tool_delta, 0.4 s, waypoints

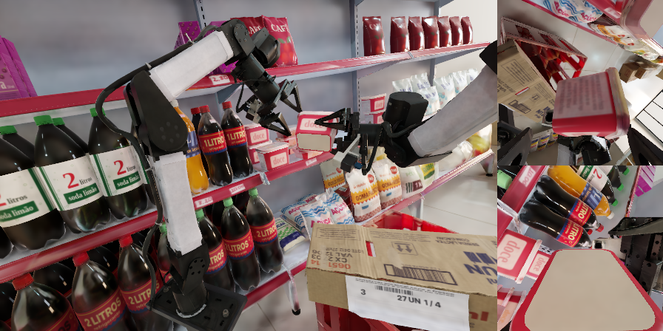R 180 110 554, -91 -15 39, -10 -82 -56, 77. L 109 59 553, 55 81 20, 52 -52 68, 92. Camera 813, -5 28 96, 98 19 0

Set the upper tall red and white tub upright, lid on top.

R512469491504501505475 L496497526505499495500
